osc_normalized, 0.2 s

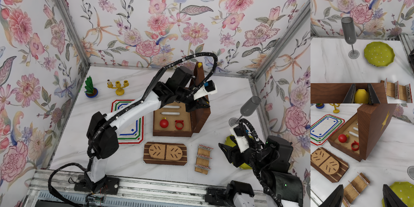R 170 -231 241, 67 46 -58, 57 -82 1, 56. L 317 -149 283, 6 -88 -47, -100 -6 0, 17. Camera -101 41 899, 54 4 -84, 9 -100 2

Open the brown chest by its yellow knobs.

[0.000, 0.000, 0.000, 0.000, 0.000, 0.000, -0.21, 0.001, -0.045, -0.009, -0.004, -0.001, -0.002, 0.72]
